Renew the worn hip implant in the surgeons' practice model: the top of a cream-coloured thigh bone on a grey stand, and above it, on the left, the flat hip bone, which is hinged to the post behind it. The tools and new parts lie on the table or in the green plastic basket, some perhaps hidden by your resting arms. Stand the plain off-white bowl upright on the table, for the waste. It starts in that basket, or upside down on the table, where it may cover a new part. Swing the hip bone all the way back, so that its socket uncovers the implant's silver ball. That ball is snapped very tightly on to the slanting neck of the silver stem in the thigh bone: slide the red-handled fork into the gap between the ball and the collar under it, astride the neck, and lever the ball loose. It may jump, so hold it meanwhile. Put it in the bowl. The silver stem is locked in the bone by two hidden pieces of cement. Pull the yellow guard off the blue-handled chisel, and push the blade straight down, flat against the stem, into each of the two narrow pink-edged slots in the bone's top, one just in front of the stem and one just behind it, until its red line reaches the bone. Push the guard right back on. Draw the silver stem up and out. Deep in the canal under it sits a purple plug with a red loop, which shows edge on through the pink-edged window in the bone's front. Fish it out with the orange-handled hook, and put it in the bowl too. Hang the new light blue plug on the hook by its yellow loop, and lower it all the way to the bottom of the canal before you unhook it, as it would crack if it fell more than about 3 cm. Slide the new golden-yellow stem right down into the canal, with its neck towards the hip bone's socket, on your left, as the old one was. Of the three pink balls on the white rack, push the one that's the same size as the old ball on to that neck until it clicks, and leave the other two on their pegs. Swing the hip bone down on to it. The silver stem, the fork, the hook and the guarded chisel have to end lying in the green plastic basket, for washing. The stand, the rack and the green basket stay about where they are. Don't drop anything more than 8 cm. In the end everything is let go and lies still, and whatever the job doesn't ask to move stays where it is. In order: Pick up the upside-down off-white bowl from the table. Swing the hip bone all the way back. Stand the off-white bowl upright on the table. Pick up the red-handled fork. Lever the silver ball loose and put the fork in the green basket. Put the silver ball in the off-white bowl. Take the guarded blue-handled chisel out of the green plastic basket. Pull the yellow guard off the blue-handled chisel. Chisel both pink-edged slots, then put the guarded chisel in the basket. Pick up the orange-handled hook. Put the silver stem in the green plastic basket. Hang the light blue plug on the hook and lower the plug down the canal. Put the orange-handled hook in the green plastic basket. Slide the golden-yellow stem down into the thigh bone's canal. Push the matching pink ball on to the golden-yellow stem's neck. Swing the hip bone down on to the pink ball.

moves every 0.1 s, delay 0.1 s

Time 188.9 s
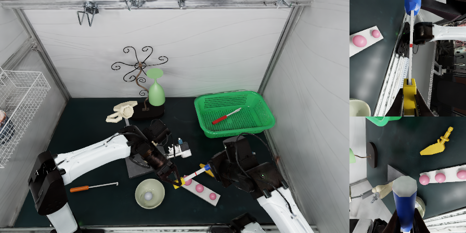C549 R533666337463577552541564435018 L504671320566558452523424440016

R497500500 L502499501
R497500500 L502499501
R498499500 L502499501
R498499500 L502499501
R498499500 L502499501
R498499500 L502499501
R498499500 L502499501
R498499500 L502499501
R498499500 L502499501
R498499500 L502499501
L503499501
R498500500500502501490 L503499501
R495500498499501501490 L505499503
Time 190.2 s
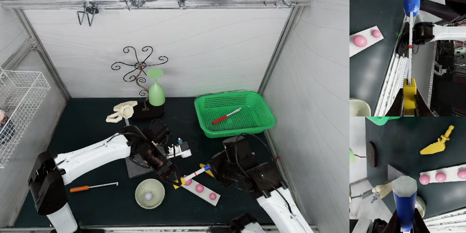C549 R532666337463577552541564435018 L504671320566558452523424440016

R493501496499499501490 L508498505501500499490
R494501496499498501490 L508498507502499499490
R496501496499498501490 L506500507502499499490
R495501495498497502490 L506498508503499498490
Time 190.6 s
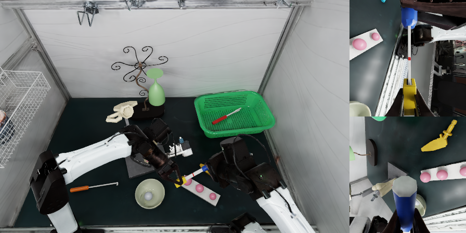C549 R531666336462576552541564435018 L505670321567557452522424439016

R494501495498497502490 L506497508503499498490
R496501496498498501490 L506498507503499498490
R498501497 L505498505502499499490
R500501498499500500490 L503499503501499500490
R502501500500501499490 L502501501500500501490
R503501500 L501501501
R503501500 L501501500500499502490
R503501501 L501501500
R503501501
R503501500
R503501500
R503501500 L500502501
R503501500
R503501500
R503501500
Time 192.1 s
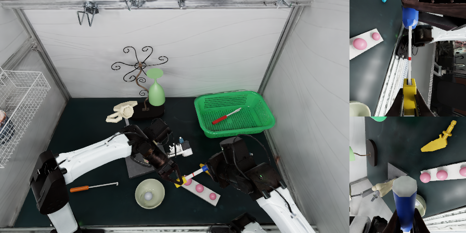C549 R531666336462576552541564435018 L506670321567557452523424440016

R502501500
hold
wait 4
L499501499499501501524
L499501499499501501524
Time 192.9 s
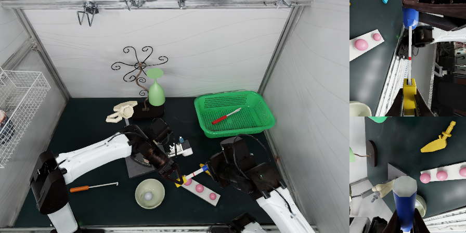C549 R531666336462576552540564435018 L506670322567558453523424439018

L499501499499501501519
R502499501 L496505497498501502500
R502498502 L495506496498501503500
R502498502 L495506496498500503500
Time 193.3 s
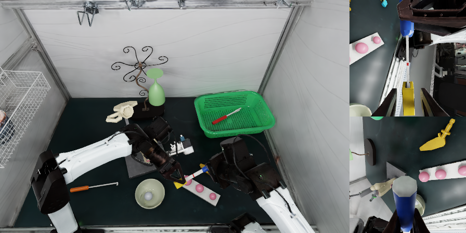C549 R531667335461577551541564435018 L507669322567558454522425438038

R501498502 L494506497497500503500
R501498502 L493505499498500503500
R501498502 L487502499497501503500
R501498502 L482498500497502503500
